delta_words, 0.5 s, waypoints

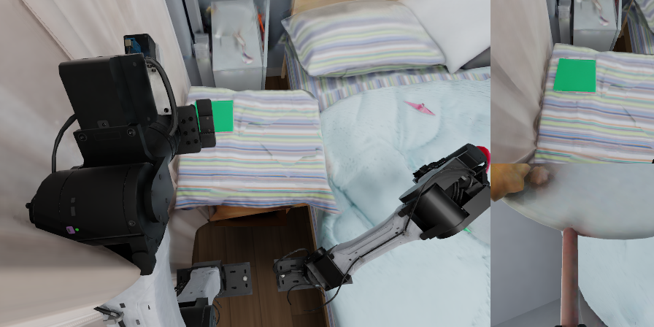R 695 714 227, 94 32 -8, -29 92 25, 11. L -124 340 229, -7 65 76, 100 0 9, 95. Camera 1008, -1 92 39, 100 2 0

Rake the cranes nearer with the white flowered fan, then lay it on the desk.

R right 25 up 117 away 73 tipaway 1 ccw 7 tipright 2 close 11 L right 0 tipaway 0
